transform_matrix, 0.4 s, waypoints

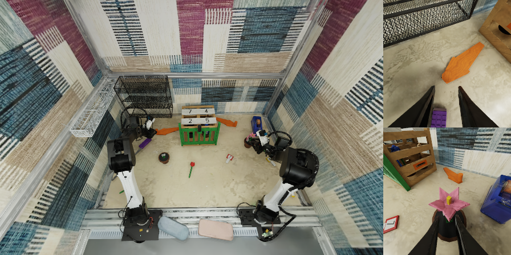R 422 -360 79, 77 51 -38, 54 -84 -4, 29. L 536 326 62, 60 -37 -71, -50 -86 3, 41. Camera -124 30 897, 64 1 -77, -1 -100 -2
right matrix: 0.343 0.541 0.768 0.422 0.176 -0.840 0.513 -0.360 0.923 -0.040 -0.383 0.079; gripper: 0.029
left matrix: 0.619 -0.503 0.603 0.536 -0.340 -0.864 -0.372 0.326 0.708 0.025 -0.705 0.062; gripper: 0.041

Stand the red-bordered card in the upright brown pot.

right matrix: 0.423 0.489 0.763 0.376 0.136 -0.867 0.480 -0.383 0.896 -0.100 -0.433 0.088; gripper: 0.030
left matrix: 0.618 -0.503 0.604 0.536 -0.340 -0.864 -0.372 0.326 0.709 0.024 -0.705 0.063; gripper: 0.042
